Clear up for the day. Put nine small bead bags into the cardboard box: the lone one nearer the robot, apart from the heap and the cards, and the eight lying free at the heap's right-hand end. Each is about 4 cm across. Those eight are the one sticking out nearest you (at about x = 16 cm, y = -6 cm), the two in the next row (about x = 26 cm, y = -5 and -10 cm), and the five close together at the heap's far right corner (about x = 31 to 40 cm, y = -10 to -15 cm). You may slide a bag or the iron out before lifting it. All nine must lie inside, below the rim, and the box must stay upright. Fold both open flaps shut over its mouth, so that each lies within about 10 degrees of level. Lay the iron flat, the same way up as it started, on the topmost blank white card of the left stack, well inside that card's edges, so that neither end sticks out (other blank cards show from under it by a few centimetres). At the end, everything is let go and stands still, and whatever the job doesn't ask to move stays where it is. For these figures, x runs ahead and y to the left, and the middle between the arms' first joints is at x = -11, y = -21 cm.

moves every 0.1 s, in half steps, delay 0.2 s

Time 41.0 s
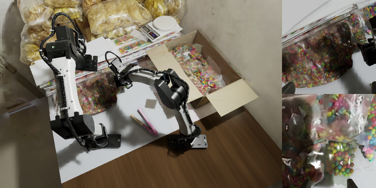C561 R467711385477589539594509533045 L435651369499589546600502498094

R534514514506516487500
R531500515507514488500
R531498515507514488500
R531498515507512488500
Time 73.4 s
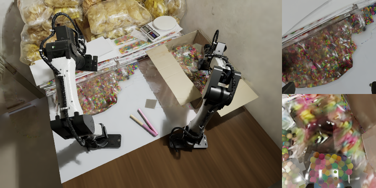C561 R593704410500583556600501498033 L435651369499589546600502498094

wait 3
R498508492494500501514
R495512485492498502511
R490496478488498504506
R487482468482496505500
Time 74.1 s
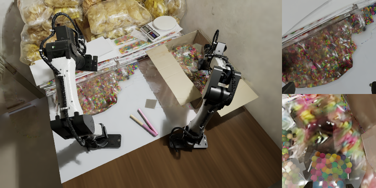C561 R593704410500583556600501498044 L435651369499589546600502498094

R485436472485496505500
R486388484493496503500
R472352499504496498500
R456344498507496497500
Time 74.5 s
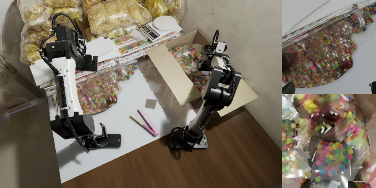C561 R591701407498586551600503498044 L435651369499589546600502498094

R416380490504494498500
R387416484498492499500
R358464470493492500500
R348484468493494500500
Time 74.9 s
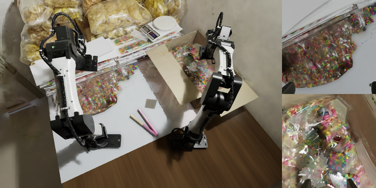C561 R581675409497581559600501503044 L435651369499589546600502498094

R343496465494496499500
R343510461492496497500
R348516464490498496500
R351516466493500496500
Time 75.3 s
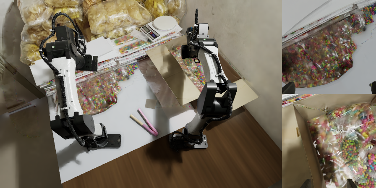C561 R556671406491580559599503512044 L435651369499589546600502498094

R353514467494500494500
R354512470494498494500
R348508483500496496500
R340502499504494498500
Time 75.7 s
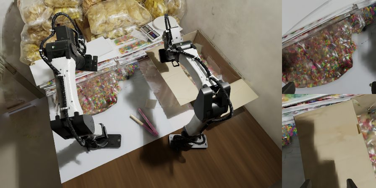C561 R523672398484581557597504523044 L435651369499589546600502498094

R343514517511490502500
R350526529517486506500
R387570533520484506500
R411606536522482507500
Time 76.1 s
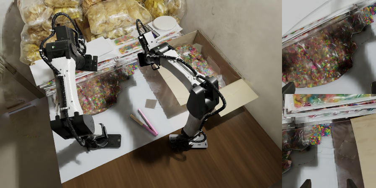C561 R499672395477580556595505532044 L435651369499589546600502498094

R448664534509484496500
R466698535499486490500
R462676549497488489500
R458648559495492490500
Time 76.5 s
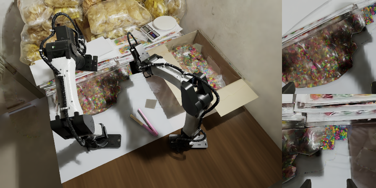C561 R489694397473578556592504539044 L435651369499589546600502498094

R460596560499494494500
R461560558502496497500
R469522546506496501500
R478508536508498503500
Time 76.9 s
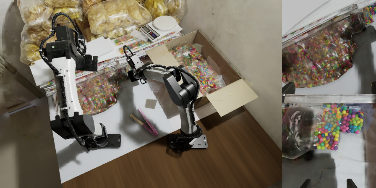C561 R486714400477583550591501541044 L435651369499589546600502498094

R487510525
R490514520
R491516518
R491516518
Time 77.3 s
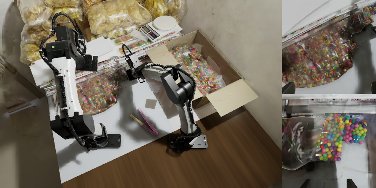C561 R484714403475582552591502541044 L435651369499589546600502498094

R493516515
R498510511
R500502507
R500498507
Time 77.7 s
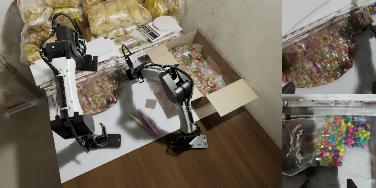C561 R482716404475582552591501542044 L435651369499589546600502498094

R501498506
hold
R504504498
R501504498
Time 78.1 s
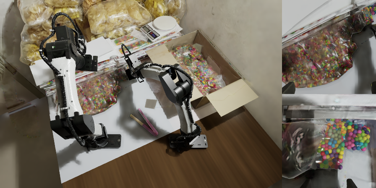C561 R482716405475581553591501542044 L435651369499589546600502498094

R502504497
R502504497
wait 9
R497512505497500498500
R494522510
R488534519495500497500
R486534526
R486524529
R487518525500500500500
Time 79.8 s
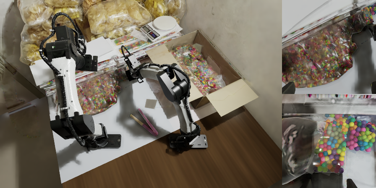C561 R482721406476583551591500542044 L435651369499589546600502498094

R490508520
R488502516
R492504509
R495502508
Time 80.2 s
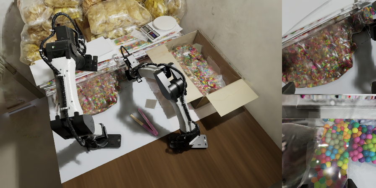C561 R481724409477583550591500542044 L435651369499589546600502498094

R494504506
R494502506
R496502507500500500495
R495504504500500500495
R496504502498500499492
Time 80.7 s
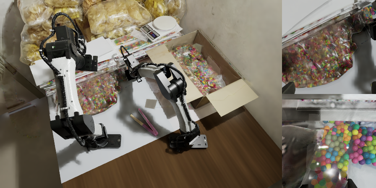C561 R480724410477583551591500542042 L435651369499589546600502498094

R500504500498500499492
R501504498499500497492
R503502495499500497492
R503504495499500497492
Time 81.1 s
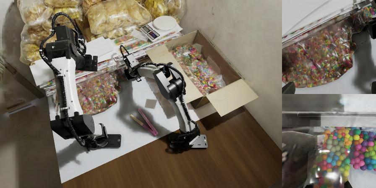C561 R479724411476583551591501542033 L435651369499589546600502498094

R501504494498500499495
R501502494498500499506
R514488478493500496500
R524474461489502491500
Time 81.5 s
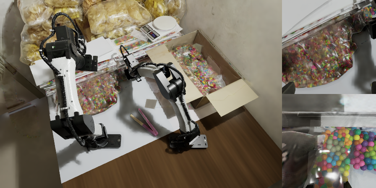C561 R479724411476583551591501542033 L435651369499589546600502498094

R539434442488506490500
R553394427486508489500
R562344428491514492500
R557308439499518497500
R558294453506518501500
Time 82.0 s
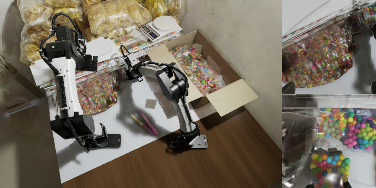C561 R484719405481587545591499541033 L435651369499589546600502498094

R556290464510516504500
R578312481511516505500
R600338492511516505500
R644386508508518503500
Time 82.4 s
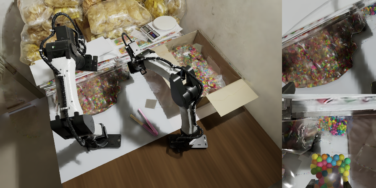C561 R490689400481585548593500537033 L435651369499589546600502498094

R669416521506516501500
R677442523506514501500
R671464517503508502500
R662478512502504501500
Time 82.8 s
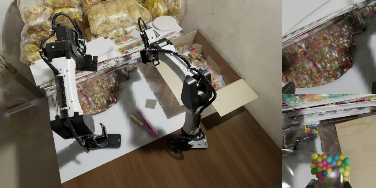C561 R511677405487584553597499525033 L435651369499589546600502498094

R656478515502504504500
R654474518505504503500
R651470519505504503500
R651468531510504504500
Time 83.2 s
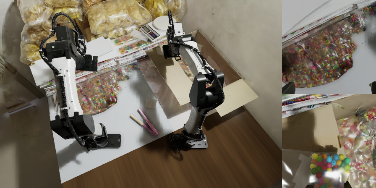C561 R541677411493585552599499515033 L435651369499589546600502498094

R650464547513506501500
R638486558516506501500
R625508560519506500500
R591550547516504501500
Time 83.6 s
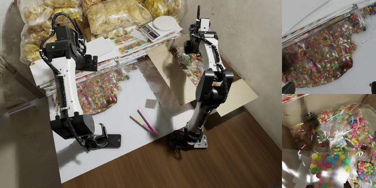C561 R574676418499584555600499504033 L435651369499589546600502498094

R568576542517504499500
R533600526512502500500
R513616513505500503500
R503590511505500503500
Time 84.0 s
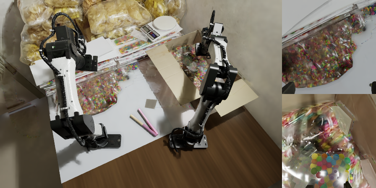C561 R587688421502583555600499498033 L435651369499589546600502498094

R503560511508500503500
R504518517513500501500
R505494518514500500500
R503490514512500500500
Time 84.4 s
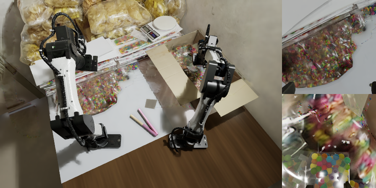C561 R587706419501586551600500498033 L435651369499589546600502498094

R502492508508500503500
R501494506508500503500
R501494506508500503500
R501494503506500501500
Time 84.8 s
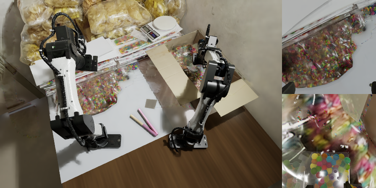C561 R587705421501585553600500498033 L435651369499589546600502498094

R500490504
R500488504
R499488502
R500490500
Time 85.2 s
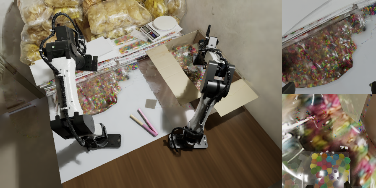C561 R588706421501584554600500498033 L435651369499589546600502498094

R500492500
R498492499
R501492498
R501492498
R500492500
R500492500
R500492500
R500492500
R500492500
R500494500
R500496500
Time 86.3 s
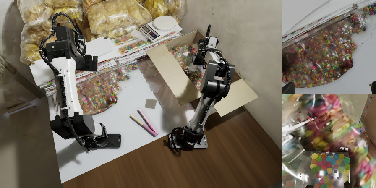C561 R588706421501583555600500498033 L435651369499589546600502498094

hold
hold
hold
R497506493496500502514
R497508486493500503511
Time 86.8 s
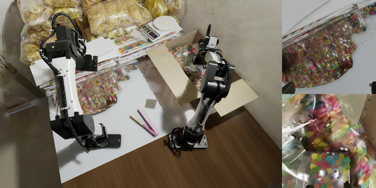C561 R588705422501583556600500498033 L435651369499589546600502498094

R492492479488498504506
R486476470485498505500
R485426474490498505500
R486376489498498503500
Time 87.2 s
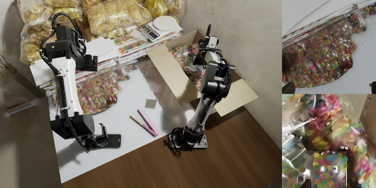C561 R587705420500584554600501498044 L435651369499589546600502498094

R467340500509498501500
R445336501514496500500
R403382482511494502500
R363426471506492501500
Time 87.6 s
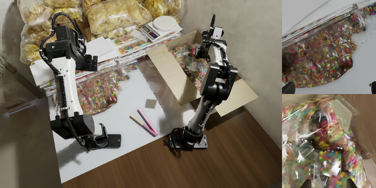C561 R586682421501581559600500498044 L435651369499589546600502498094

R333474457499490502500
R328508447494492501500
R333524447496496500500
R339522456501498498500
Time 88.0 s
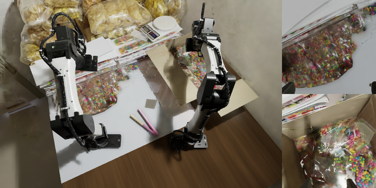C561 R559670416492576564600503508044 L435651369499589546600502498094

R340508466508500498500
R341496471513500499500
R333486480519498500500
R327482486522494502500
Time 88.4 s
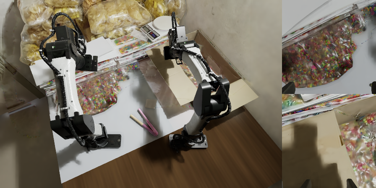C561 R529673406486577562598504517044 L435651369499589546600502498094

R335496500529490506500
R346514517533486511500
R385574532531484507500
R417632538526482504500
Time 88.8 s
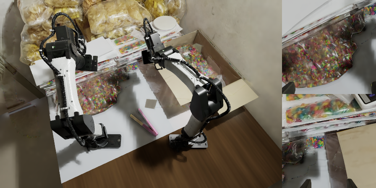C561 R504669401476570568596505528044 L435651369499589546600502498094

R461690544513486494500
R479714548506488490500
R480682570504492490500
R475646586501498491500
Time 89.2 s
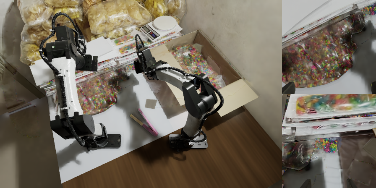C561 R494691402471566569593504535044 L435651369499589546600502498094

R476588587
R473544585509502501500
R477512559511500502500
R484508540509498501500
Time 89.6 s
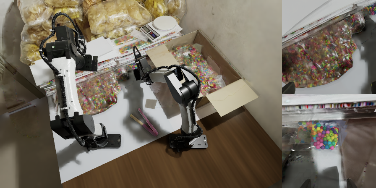C561 R493716410474571566593501536044 L435651369499589546600502498094

R491516522
R492522516
R494522517
R495524516
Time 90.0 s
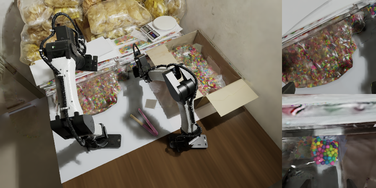C561 R491715415473568568594502535044 L435651369499589546600502498094

R496520514
R497512508
R496500507
R497494505
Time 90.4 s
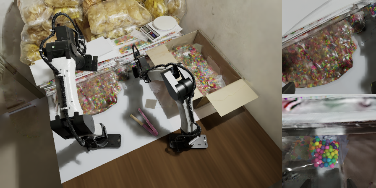C561 R491718416473569568593500536044 L435651369499589546600502498094

R498496503
hold
R502504497
R502504497
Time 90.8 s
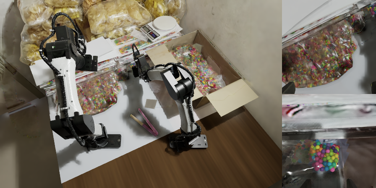C561 R490717417473567569593500537044 L435651369499589546600502498094

R502504497
R502504497
R502504497
R502504497
R501504498
R502504497
R501504498
R502504497
R501504498
R501504498
R501504498
R500512504498502499500
R497520512
R491526522
R486522534500502500500
R485510535
